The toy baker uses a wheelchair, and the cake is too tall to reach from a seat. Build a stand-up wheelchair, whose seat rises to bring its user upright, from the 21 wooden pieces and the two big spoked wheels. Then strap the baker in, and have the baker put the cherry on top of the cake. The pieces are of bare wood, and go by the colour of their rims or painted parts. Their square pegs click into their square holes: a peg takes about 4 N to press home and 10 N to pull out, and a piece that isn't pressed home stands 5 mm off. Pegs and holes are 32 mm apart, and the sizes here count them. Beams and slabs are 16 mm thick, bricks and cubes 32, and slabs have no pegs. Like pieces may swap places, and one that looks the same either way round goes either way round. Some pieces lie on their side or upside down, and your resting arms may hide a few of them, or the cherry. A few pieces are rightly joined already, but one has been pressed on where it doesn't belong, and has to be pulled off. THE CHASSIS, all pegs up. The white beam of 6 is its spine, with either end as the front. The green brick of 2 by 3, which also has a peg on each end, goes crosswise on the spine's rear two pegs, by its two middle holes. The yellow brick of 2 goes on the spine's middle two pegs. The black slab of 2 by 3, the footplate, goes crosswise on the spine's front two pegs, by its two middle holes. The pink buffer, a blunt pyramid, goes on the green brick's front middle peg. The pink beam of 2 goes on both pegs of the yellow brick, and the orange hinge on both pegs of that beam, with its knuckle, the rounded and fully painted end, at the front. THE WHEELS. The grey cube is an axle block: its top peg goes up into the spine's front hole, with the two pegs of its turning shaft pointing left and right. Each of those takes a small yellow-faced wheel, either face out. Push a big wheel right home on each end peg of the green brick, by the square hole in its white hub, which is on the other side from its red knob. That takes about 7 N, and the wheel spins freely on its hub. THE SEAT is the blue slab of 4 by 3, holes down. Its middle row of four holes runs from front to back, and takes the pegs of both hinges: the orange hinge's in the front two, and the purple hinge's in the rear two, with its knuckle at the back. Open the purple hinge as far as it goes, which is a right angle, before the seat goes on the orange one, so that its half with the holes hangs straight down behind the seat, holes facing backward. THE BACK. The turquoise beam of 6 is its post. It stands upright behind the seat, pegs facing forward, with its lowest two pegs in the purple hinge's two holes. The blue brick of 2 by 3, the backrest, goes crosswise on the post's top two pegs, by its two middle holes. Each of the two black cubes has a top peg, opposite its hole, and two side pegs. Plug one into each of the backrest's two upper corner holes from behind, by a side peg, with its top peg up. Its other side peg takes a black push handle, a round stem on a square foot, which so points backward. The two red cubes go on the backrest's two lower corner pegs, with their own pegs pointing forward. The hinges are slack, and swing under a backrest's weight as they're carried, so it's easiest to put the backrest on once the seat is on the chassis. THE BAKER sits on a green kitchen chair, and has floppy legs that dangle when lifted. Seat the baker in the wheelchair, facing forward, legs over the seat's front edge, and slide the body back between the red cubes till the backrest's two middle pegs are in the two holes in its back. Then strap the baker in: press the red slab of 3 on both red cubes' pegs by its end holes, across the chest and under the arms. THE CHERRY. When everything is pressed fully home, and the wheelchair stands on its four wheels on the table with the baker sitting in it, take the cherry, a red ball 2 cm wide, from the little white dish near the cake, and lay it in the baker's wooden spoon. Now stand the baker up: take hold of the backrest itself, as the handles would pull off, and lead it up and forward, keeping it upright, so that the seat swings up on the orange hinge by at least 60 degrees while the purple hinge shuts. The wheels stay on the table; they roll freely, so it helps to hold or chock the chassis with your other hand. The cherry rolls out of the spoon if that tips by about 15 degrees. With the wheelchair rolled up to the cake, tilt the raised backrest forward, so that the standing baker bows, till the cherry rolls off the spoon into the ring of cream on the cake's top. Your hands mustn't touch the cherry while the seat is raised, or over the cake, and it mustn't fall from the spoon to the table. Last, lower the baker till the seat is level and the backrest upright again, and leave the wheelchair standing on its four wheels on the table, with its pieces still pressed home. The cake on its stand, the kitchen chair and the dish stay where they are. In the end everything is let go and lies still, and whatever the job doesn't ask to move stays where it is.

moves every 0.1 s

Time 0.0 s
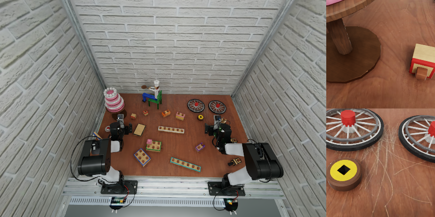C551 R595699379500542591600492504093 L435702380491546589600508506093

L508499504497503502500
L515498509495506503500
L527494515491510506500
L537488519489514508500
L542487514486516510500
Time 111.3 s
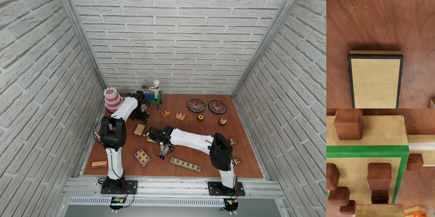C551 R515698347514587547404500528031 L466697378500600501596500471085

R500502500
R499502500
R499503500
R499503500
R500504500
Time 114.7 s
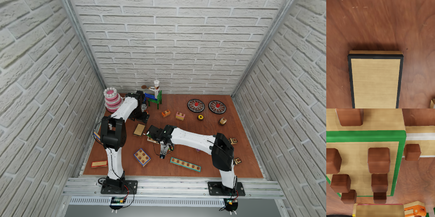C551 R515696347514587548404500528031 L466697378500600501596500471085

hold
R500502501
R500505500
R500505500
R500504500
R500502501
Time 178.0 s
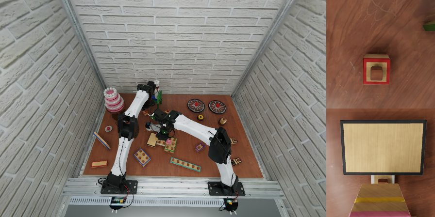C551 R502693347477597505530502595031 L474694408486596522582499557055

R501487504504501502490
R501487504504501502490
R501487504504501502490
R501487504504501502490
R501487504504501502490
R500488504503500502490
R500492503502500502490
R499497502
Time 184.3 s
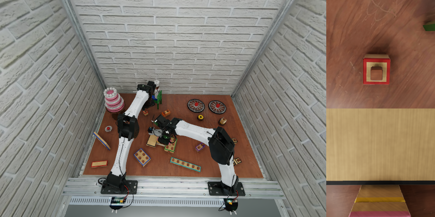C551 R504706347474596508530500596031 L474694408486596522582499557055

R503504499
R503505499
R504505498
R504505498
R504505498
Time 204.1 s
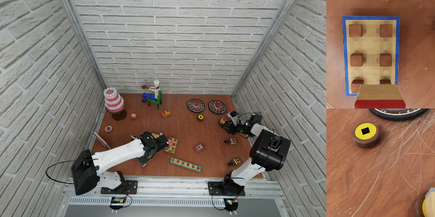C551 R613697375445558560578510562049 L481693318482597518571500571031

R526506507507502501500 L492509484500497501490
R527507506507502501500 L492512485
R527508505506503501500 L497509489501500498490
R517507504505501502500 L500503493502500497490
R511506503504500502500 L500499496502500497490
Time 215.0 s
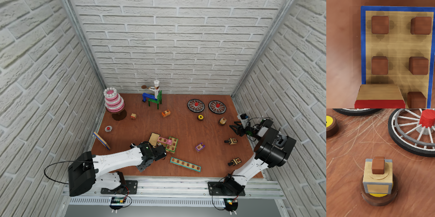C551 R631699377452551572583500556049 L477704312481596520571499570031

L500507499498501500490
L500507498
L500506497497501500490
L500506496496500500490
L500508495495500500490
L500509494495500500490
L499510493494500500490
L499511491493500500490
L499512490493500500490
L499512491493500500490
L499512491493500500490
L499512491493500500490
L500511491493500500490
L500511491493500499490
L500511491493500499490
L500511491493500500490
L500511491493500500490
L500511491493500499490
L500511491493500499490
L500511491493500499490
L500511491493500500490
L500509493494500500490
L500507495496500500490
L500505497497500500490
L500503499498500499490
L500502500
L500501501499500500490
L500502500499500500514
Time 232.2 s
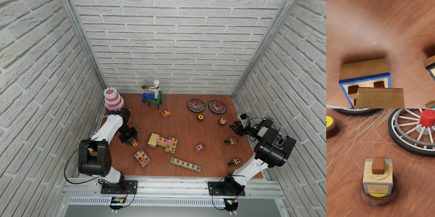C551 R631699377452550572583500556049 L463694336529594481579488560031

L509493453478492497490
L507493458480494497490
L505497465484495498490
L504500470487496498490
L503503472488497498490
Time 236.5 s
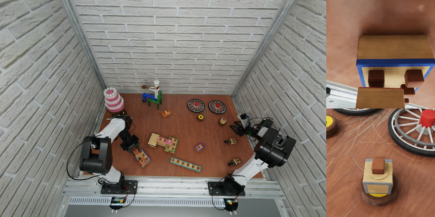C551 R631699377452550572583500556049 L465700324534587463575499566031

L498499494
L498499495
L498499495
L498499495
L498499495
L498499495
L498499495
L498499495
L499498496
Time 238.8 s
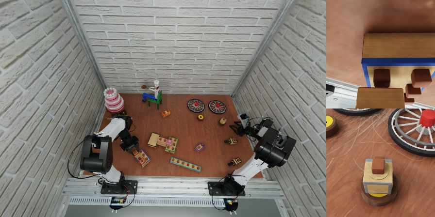C551 R631699377452550572583500556049 L465700323533586460576501565031

L500502500
hold
hold
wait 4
L500502503
L501503504
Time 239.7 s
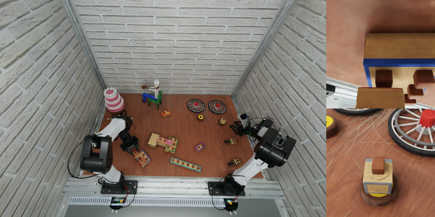C551 R631699377452550572583500556049 L465701322533586460576501565031

L501503504
L501502503
L500501503
L500501502
L500501502
L500501502
L500501502
L500501502
hold
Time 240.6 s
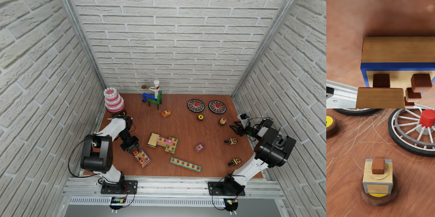C551 R631699377452550572583500556049 L465701323533586460576501565031

hold
hold
L500501500
L500502500
L500503500
L500503500
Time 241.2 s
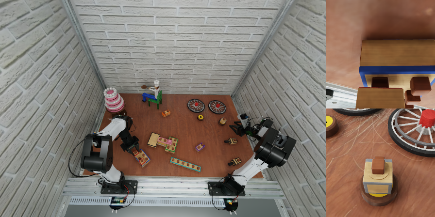C551 R631699377452550572583500556049 L465702323533586461576500565031

L499504501
L499504501
L499505502
L499504502
L499504502
L499504502
L499503502
L499503502
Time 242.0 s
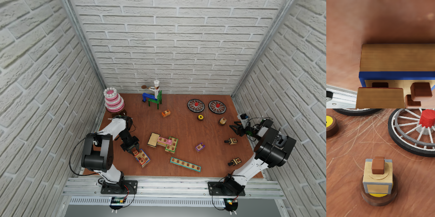C551 R631699377452550572583500556049 L465703324533585460576501565031

L499503502
L499503502
L499503502
L499503502
L499505502
L499507501
L498509503502501501490
L498510504503501502490
L497511505503501503490
L496513507504502504490
L494515509505502504490
L493516510506502505490
L492517510506502505490
L491519511506502506490
L491519511506502506490
L492518511506502506490
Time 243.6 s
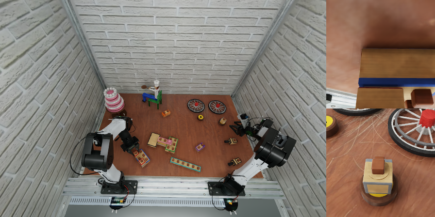C551 R631699377452550572583500556050 L465704324534585460576501565031

L492516511506502506490
L492516511506502506490
L491516511506502506490
L491516511506502506490
L491516511506502506490
L492516511506502506490
L492516511506502506490
L491516511506502506490
L491516511506502506490
L491516511506502506490
L491518513507503507490
L489521515508503507490
L488520514509503506490
L487520512510503504490
L488521514508504504490
L489522517506504504490
L490521518504504508490
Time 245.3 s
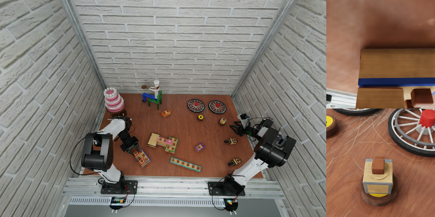C551 R631699377452550572583500556050 L465704324535584460576499565031

L492521518504503510490
L492521516507503512490
L492520514510502513490
L491519512512502511490
L490519510514502508490
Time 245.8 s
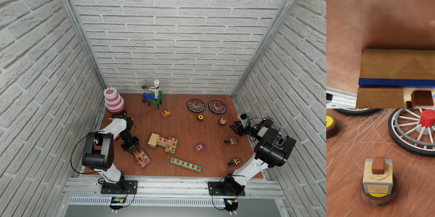C551 R631699377452550572583500556050 L465704324532586460576502565031

L488519512512502505490
L487519513509503502490
L489519514505503504490
L491519515504503507490
L491519515505503508490
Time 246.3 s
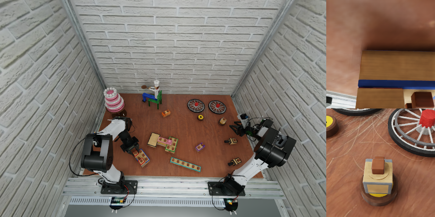C551 R631699377452550572583500556050 L465704324534586461576499565031

L491519515506502508490
L490519515507502508490
L490519515507502508490
L490519515507502508490
L490519515507502508490
L490519515507502508490
L490519515507502508490
L492515512505502506490
L495511508504501504490
L497507506502501503490
L498504503501500502490
L499502502
L500500501500500501490
L500500501500500501514
L500501502500500501508
L500501501500500501507
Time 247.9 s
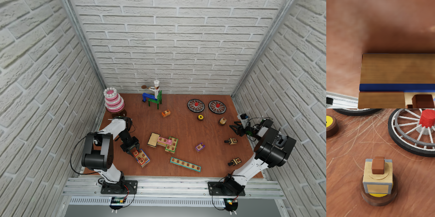C551 R631699377452550572583500556050 L464705324533586461576501565040

hold
L501497500
L501497499
L501497499
L497486504
L493475509
L491466520503503500500
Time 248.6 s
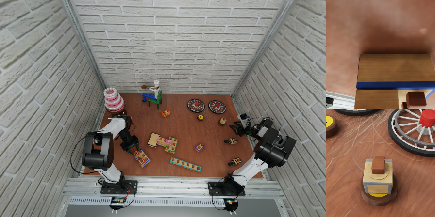C551 R631699377452550572583500556050 L463703327532587462577499564039

L491461526505507499500
L498472526508513498500
L505484524509517497500
L510493522511519497500
L514495526513520497500
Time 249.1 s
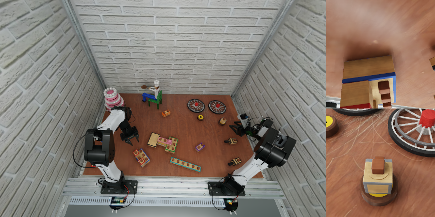C551 R631699377452550572583500556050 L463696339529590468586490551039

L517495532516521497500
L519494537518521496500
L520495538519522496500
L521494538519522496500
L523494539519522496505
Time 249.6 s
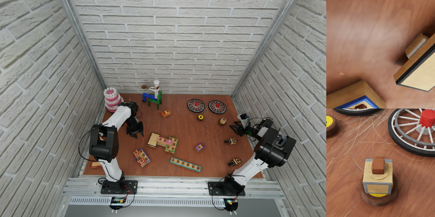C551 R631699377452550572583500556050 L470697350526594478595479523040

L524494540520521496505
L523495541520521496500
L522495542520522496500
L522495544521522496500
L523495545521522497500
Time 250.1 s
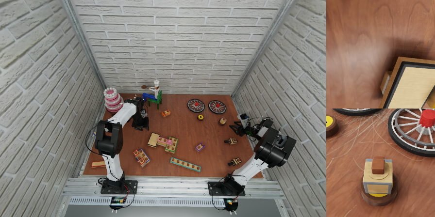C551 R631699377452550572583500556050 L477698364526596490596474493043

L524494544521522497500
L525493545522522497500
L526492544522522497505
L527492544522522497505
L529491545522523497500
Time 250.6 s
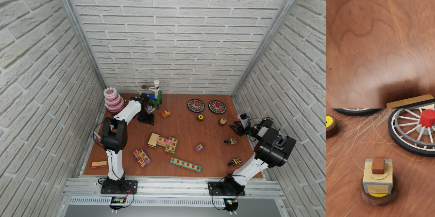C551 R631699377452550572583500556050 L485699377527596502590476463047

L530491545523523497500
L531490546523523497500
L532489546523523496500
L533489547523522496500
L532488544522521495500
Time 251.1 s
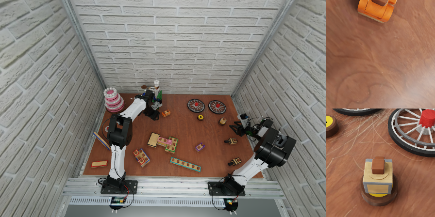C551 R631699377452550572583500556050 L494700391531594515576485437047

L527488534518517496500
L526486530516515495505
L525485526515513495505
L525485525514512495500
L524486522513511495500
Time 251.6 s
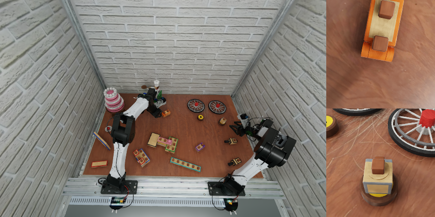C551 R631699377452550572583500556050 L498701399534592522565494425052

L522486518511509495500
L521486516510508494500
L520485516509508494500
L521484517510508494500
L522485517510508494500
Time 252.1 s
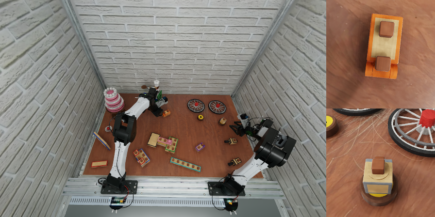C551 R631699377452550572583500556050 L501701403535590525560498420052

L521485515509507494500
L520485513508506494500
L518484511507505494500
L517484509506504494500
L516484508506503494500
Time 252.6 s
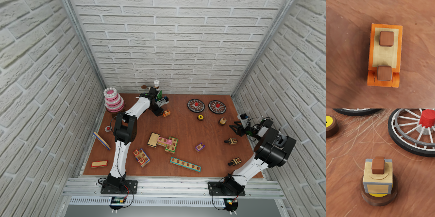C551 R631699377452550572583500556050 L502701404537589526557501418052

L516485508505503495500
L516485507505503495500
L515486507505503495500
L515486506505502495500
L514486506504502495500
L514486506504502495500
L514486506504502495500
L514486506504502495500
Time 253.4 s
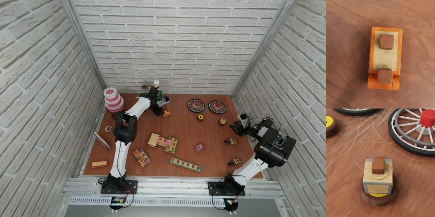C551 R631699377452550572583500556050 L502701405537589526556501417052

L514486506504502495500
L512488505504502495500
L509493504503501496500
L504496503502500498500
L502497502
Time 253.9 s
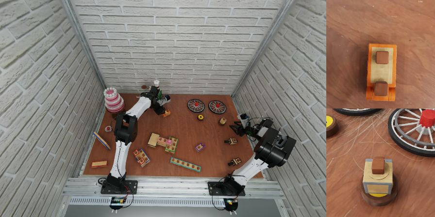C551 R631699377452550572583500556050 L505698406540587528555502416052

L502497501
L501497501
L501497501
L501497502
L501497502
L501498501
L501498501
L501497502
L507511505501502499500
L512521508501504499500
L515528510501505499500
L513523508501504499500
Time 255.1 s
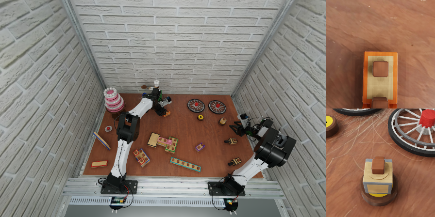C551 R631699377452550572583500556050 L508706407541587526552501415052

L511515508502503499500
L510507510503502498500
L510505511504501498500
L507504507503501498500
L506506505
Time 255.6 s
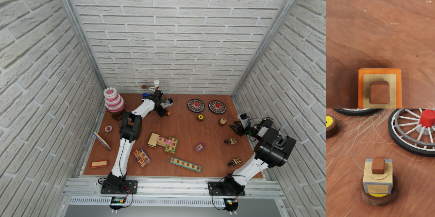C551 R631699377452550572583500556050 L511710409542587526551501414052

L506506505
L506508505
L506508504
L506506504
L506504505
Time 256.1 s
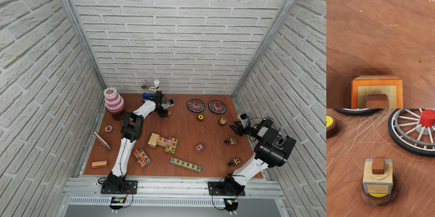C551 R631699377452550572583500556050 L513714410543587526550501413052

L504502505
L503500505
L502499504
L502498503
L501499503
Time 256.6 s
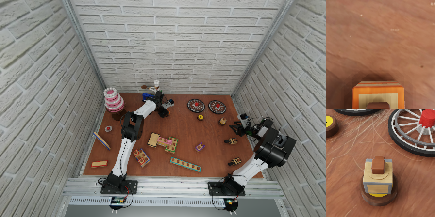C551 R631699377452550572583500556050 L513714410543586526550502413052

L501499502
L501499502
L501499502
L501500502
L501500502
L501500502
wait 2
L501500501500499500460
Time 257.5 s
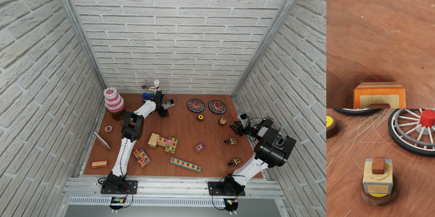C551 R631699377452550572583500556050 L514714411543586527550502413043

L501500501500499500460
L500500501500499500467
L500501501500499500469
L500501501500499500470
L500501501500499500470
L500489500
L500476499
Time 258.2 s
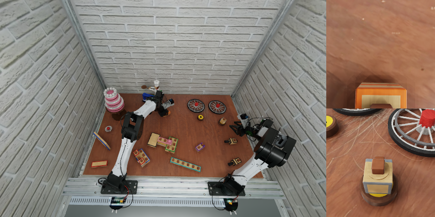C551 R631699377452550572583500556050 L514713411543586527550502414031

L498464485500506501490
L495456469499512501490
L492458455499517501490
L492456449500520499490
L493459450501520498490
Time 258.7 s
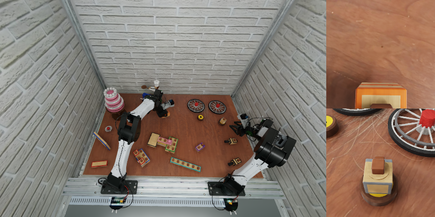C551 R631699377452550572583500556050 L512704400545587519538500408031

L493467451502520498490
L492473449501521499490
L491476448501521499490
L492474448502521499490
L491474446503521498490
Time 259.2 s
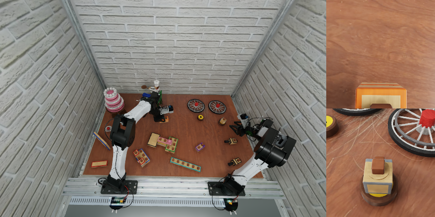C551 R631699377452550572583500556050 L509698384548587508516500401031

L491475445503521498490
L493479459502515498490
L495481460501515498490
L496483456501516499490
L494483445500519499490
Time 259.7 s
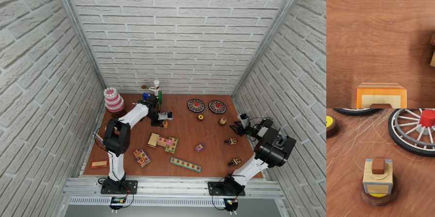C551 R631699377452550572583500556050 L507694370550587501497503400031

L495482456500515499490
L497480458500514499490
L498483461499513499490
L498485457498513500490
L498485459497512500490
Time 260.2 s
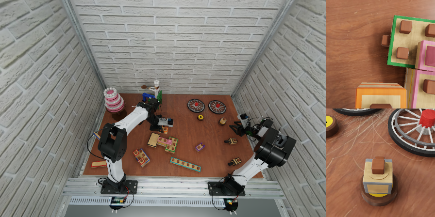C551 R631699377452550572583500556050 L508690358549587494481504402031

L497486465497510499490
L496493471497508499490
L495499475497506500490
L495501477497505500490
L496500480498504499490
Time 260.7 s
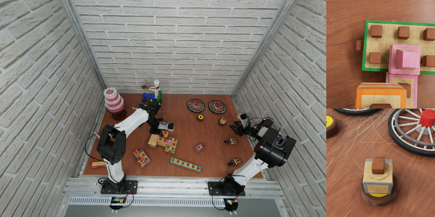C551 R631699377452550572583500556050 L508690352548587489474502403031

L496499482499504499490
L497498483499504498490
L498497485500504498490
L498494487500503498490
L498492489500502498490
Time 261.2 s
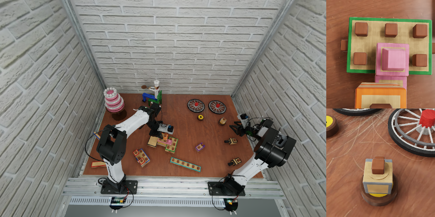C551 R631699377452550572583500556050 L507694349546588486471500404031

L498490490500502498490
L498491490
L498491490
L498490490
L498491490
L498491490
L498491490
L497490490
L497490490
L498492491
L498495492
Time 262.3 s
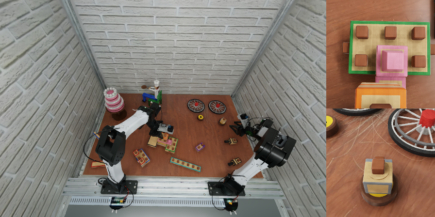C551 R631699377452550572583500556050 L508692349547587487471502404031

L498496492
L498496492
L498496492
L498496492
L498496492
L498496493
L498497494
L498499496
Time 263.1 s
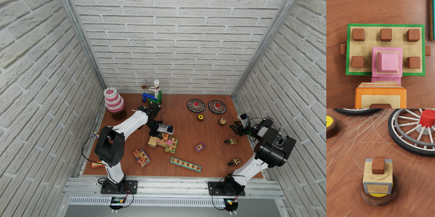C551 R631699377452550572583500556050 L507691348548587487470502405031

L498500496
L498501497
L498500497
L499500497
L499503497
L499506497500501501490
L499508497
L500508499502501501490
L500506501
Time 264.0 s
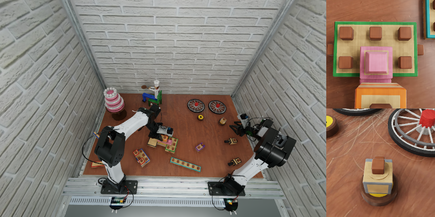C551 R631699377452550572583500556050 L507694345547587484469500405031

L500503503
L499501504
L499500504
L499500503
L499500503
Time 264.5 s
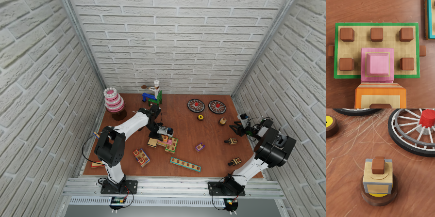C551 R631699377452550572583500556050 L507694345547587485468501405031

L498500503
L498501503
L499501503
L499500503
L498500502
L498500502
L498501503
L498501503
L498501503
L498501502
L499501503
L498501503
L499501503
L499501503
L499501503
L498501503
L498501503
L498501502
L498501502
L499502503501500500490
L499503504
L498503504
L498503503
L498503503
L498503503
L498503503
L498503503
L498503503
L498503502
L499503502
